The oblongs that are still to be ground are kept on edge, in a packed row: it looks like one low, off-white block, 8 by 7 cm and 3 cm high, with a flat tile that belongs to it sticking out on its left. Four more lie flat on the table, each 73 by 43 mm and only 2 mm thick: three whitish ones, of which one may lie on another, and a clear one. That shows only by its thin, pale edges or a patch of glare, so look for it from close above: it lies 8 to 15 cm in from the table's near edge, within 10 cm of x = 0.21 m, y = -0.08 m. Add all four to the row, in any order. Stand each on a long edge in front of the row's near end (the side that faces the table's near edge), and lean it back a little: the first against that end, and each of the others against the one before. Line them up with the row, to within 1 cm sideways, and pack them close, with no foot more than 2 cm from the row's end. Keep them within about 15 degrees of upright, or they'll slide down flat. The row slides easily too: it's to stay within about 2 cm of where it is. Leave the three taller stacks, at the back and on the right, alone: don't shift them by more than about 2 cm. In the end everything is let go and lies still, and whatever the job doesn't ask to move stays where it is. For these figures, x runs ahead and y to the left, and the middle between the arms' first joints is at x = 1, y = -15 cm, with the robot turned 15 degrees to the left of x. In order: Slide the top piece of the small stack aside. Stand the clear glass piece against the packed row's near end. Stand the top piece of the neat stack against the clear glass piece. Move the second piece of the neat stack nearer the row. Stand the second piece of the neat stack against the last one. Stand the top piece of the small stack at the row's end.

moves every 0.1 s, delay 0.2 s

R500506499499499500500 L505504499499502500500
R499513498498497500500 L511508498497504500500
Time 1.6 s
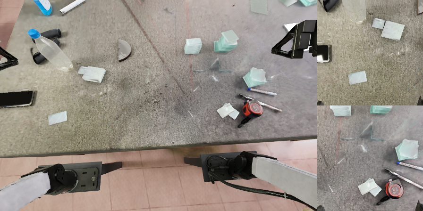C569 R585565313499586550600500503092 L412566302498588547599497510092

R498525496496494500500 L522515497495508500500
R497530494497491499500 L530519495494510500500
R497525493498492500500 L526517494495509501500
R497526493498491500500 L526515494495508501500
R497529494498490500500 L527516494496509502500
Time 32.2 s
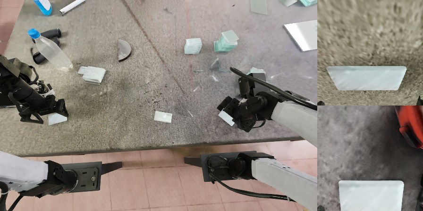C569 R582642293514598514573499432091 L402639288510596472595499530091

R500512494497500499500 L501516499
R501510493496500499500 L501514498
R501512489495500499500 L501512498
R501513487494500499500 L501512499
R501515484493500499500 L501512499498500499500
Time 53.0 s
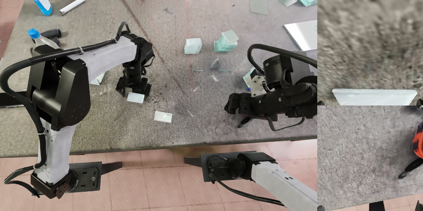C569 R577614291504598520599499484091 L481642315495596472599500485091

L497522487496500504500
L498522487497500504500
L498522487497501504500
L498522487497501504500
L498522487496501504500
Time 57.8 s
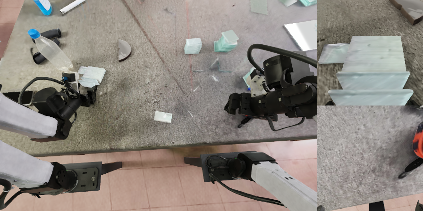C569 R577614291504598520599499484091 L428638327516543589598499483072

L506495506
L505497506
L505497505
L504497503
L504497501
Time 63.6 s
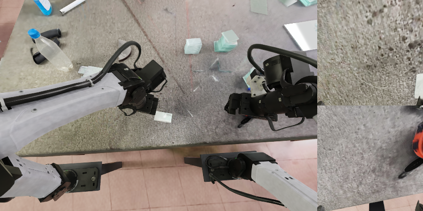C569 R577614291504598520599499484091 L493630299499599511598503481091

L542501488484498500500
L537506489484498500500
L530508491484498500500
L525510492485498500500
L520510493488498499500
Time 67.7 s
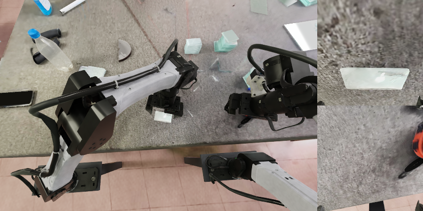C569 R577614291504598520599499484091 L512636293495596474599501484091

L506516500
L505514500
L505513499
L502513497500502500500
L499514494499502502500
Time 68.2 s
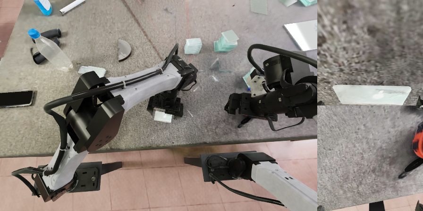C569 R577614291504598520599499484091 L513641294495596474599501483091

L497515493498501502500
L496515493498501503500
L495518492498501503500
L495519491497501504500
L495519491497501504500
L494519491497501504500
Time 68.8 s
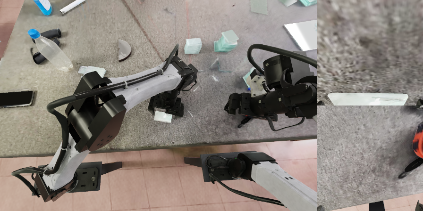C569 R577614291504598520599499484091 L513642294495596474598500482091

L494519491497501504500
L494519491498501504500
L494519491498501504500
L494519491498501504500
L493519492498500505500
L493519492498500505500
L493520492497500504494
L493521491497500504494
L493521491498500504489
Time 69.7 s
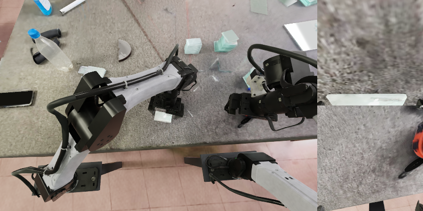C569 R577614291504598520599499484091 L514642294496596473598499482088

L491521491498500505489
L491521491498500505489
L491521491498501505489
L491516491497501505489
L491511491497501505489
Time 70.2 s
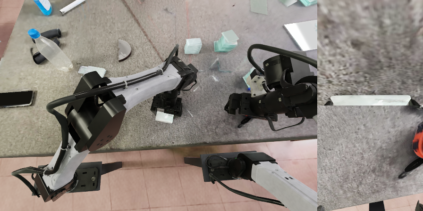C569 R577614291504598520599499484091 L514642294497596473598498482074

L490499491498500505494
L490488493499500505494
L484480498504500503494
L482474506510501499504
L470473511517501497500
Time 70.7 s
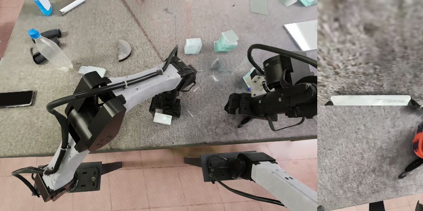C569 R577614291504598520599499484091 L512642292493595470598501482073

L461472517522500496500
L467478513518500498500
L464485512518501500500
L460492512520501499500
L460492509517501500500
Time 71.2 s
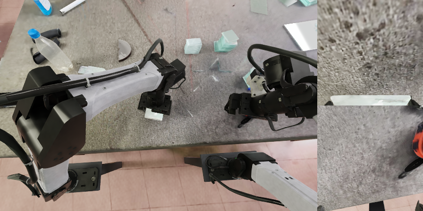C569 R577614291504598520599499484091 L500636296500600491598498483073

L458487513519501500500
L458488515522501499500
L460490511519501500500
L457489510519501501500
L456491512521501500500
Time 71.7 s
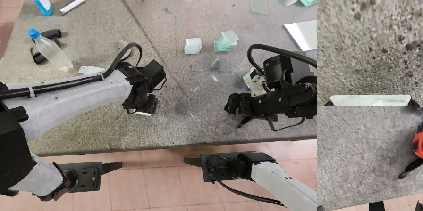C569 R577614291504598520599499484091 L487635301504599511599497483073

L460492509518501501500
L458491509519501501500
L457492511520501501500
L459493507517501502500
L459494507518501502500
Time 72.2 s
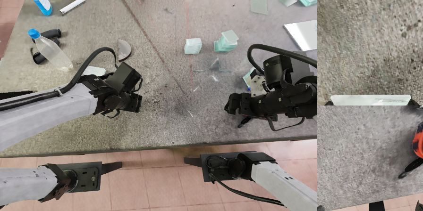C569 R577614291504598520599499484092 L473633306510593535598496483073

L458495508520501501500
L461496505516501501500
L460496504516501502500
L460496506518502501500
L466498502515502500500
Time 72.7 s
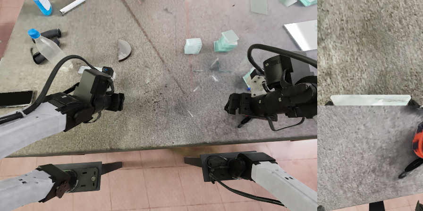C569 R577614291504598520599499484092 L459631312512582556599497484073

L467499501515504500500
L467498502517504499500
L473499499513504499500
L475500498513505499500
L474498501516506498500
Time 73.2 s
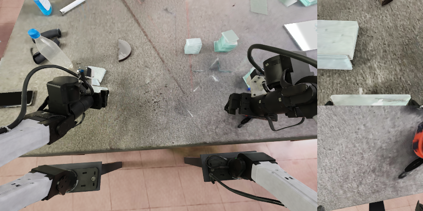C569 R577614291504598520599499484092 L442630317511566575599499486073

L472503501515505498500
L478512498511506499500
L488515499509507498500
L493516500508507498500
L502518501504506498500
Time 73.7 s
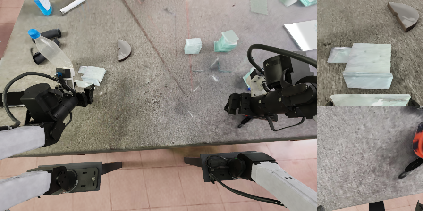C569 R577614291504598520599499484092 L428627323513544589599500486073

L507519502501505498500
L508511500501503499500
L507504505
L507498510503502500500
L506498511503501500500
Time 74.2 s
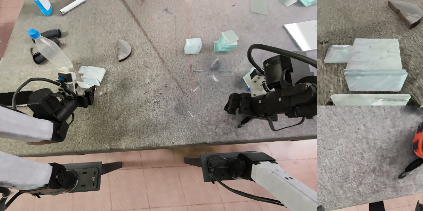C569 R577614291504598520599499484092 L427635325517542589598498483073

L506496510503501500500
L505496509503501500500
L504496510503500500500
L505495507
L505496505
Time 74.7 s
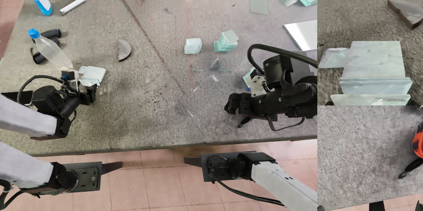C569 R577614291504598520599499484092 L428637329518541589598498481073

L504497505
L503497505
L503497503
L503497501
L503497501
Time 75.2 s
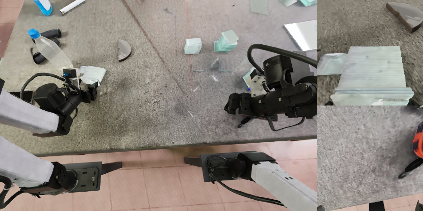C569 R577614291504598520599499484092 L429637331519540590598498480073

L503497500
L502497500
L502497500
L503497500
L502497500
L502497500
L503497500
L502497500
L502497500
L502497500
L503497500
L503497500
L502497500
L502497500
L502497500
L502498500
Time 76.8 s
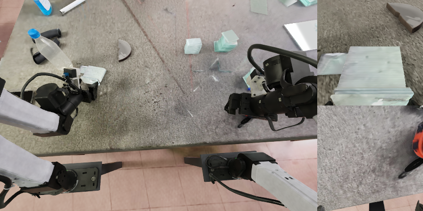C569 R577614291504598520599499484092 L429637331518540590598499481073

L502497500
L502497500
L502497500
L502497500
L502497500
L501497500
L501498499
L500498499
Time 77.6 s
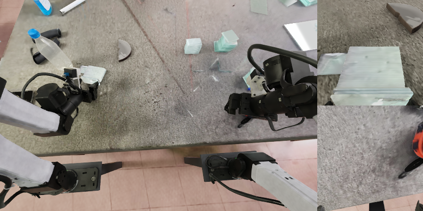C569 R577614291504598520599499484092 L430637331518540590598498481073

L500498499
hold
hold
L500498498500500500519
L500497497500500500519
L499494492499500500511
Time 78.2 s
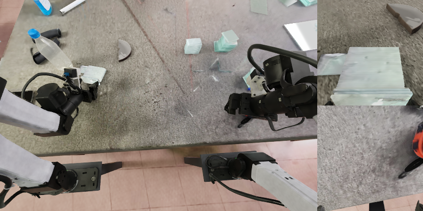C569 R577614291504598520599499484092 L430636331518540590598499481080

L498490487497500500500
L497482481496500501500
L496476477495500502500
L495476480497500502500
L494478484499500503500
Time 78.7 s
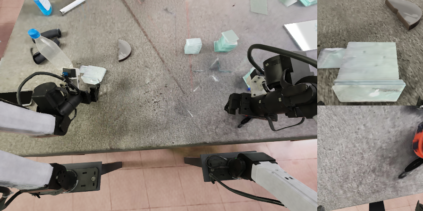C569 R577614291504598520599499484092 L430634327518547586598496481091

L496490488
L497496492
L497501493
L497502493
L497502493
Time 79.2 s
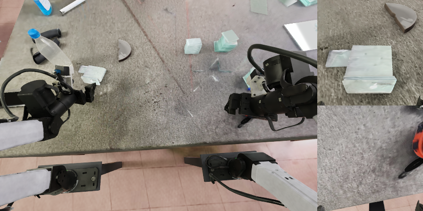C569 R577614291504598520599499484092 L429628325517547586598498482091

L498502493
L498502493
L498502493
L498502493
L498502493
L498501494
L499501496
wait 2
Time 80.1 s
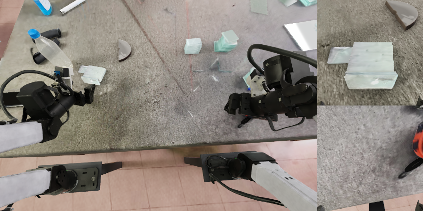C569 R577614291504598520599499484092 L428628323516548586598499482091

hold
hold
hold
hold
hold
hold
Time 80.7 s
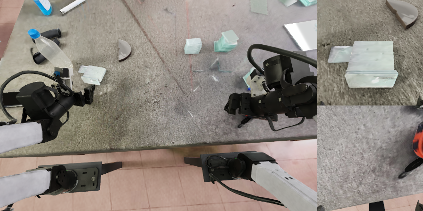C569 R577614291504598520599499484092 L428628323517548586598499482091

hold
hold
hold
hold
hold
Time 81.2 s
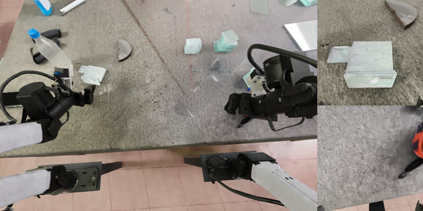C569 R577614291504598520599499484092 L428628323517548586598499481091

hold
hold
hold
hold
hold
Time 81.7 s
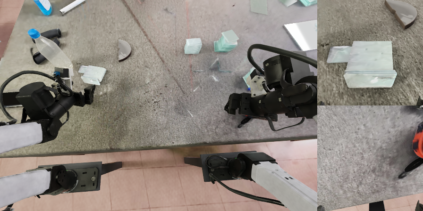C569 R577614291504598520599499484092 L428628323517548586598499481091

hold
hold
hold
hold
hold
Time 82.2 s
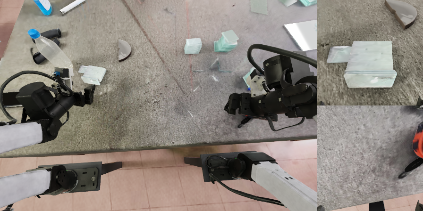C569 R577614291504598520599499484092 L428628323517548586598499481091

done
